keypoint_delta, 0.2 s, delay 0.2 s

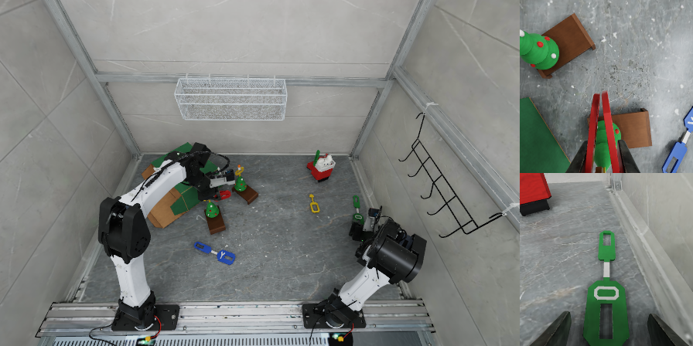R 444 847 457, 17 44 88, 98 -1 -18, 66. L -148 731 502, 40 91 10, 24 0 -97, 25. Camera 876, 2 76 65, 100 -2 0

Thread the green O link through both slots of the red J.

R501516507495498503504499500 L500500500497500512503500488
